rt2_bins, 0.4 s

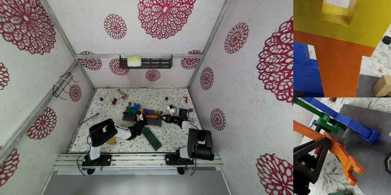R 293 -189 125, 37 87 -33, 42 -47 -78, 16. L 333 -42 98, 94 -25 -24, -19 -95 25, 17. Camera -118 -61 887, 64 -1 -77, -1 -100 0

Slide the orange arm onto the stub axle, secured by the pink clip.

0 128 128 128 128 128 128 255 130 127 128 128 128 128 255
